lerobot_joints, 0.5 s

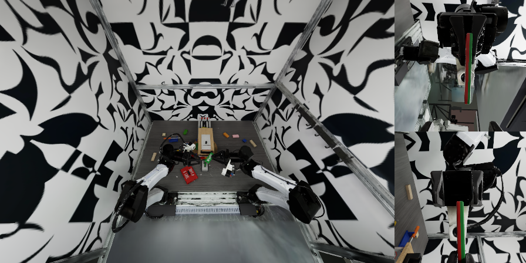R joints 32 63 28 35 -57 -89, 182 -26 274, 2 100 -1, 2 1 100, 5. L joints -20 67 27 47 81 -99, 165 65 267, -22 -98 0, 3 -1 100, 46. Camera -116 79 904, 62 -1 -78, -1 -100 1
{"right_j1.pos": 32.2, "right_j2.pos": 63.3, "right_j3.pos": 28.1, "right_j4.pos": 35.0, "right_j5.pos": -56.9, "right_j6.pos": -88.9, "right_grip.pos": 6, "left_j1.pos": -19.9, "left_j2.pos": 66.7, "left_j3.pos": 27.0, "left_j4.pos": 47.0, "left_j5.pos": 81.4, "left_j6.pos": -98.6, "left_grip.pos": 50}

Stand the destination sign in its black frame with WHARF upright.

{"right_j1.pos": 32.2, "right_j2.pos": 62.9, "right_j3.pos": 27.8, "right_j4.pos": 35.1, "right_j5.pos": -56.8, "right_j6.pos": -89.2, "right_grip.pos": 0, "left_j1.pos": -19.8, "left_j2.pos": 66.8, "left_j3.pos": 28.6, "left_j4.pos": 46.8, "left_j5.pos": 79.9, "left_j6.pos": -98.3, "left_grip.pos": 51}
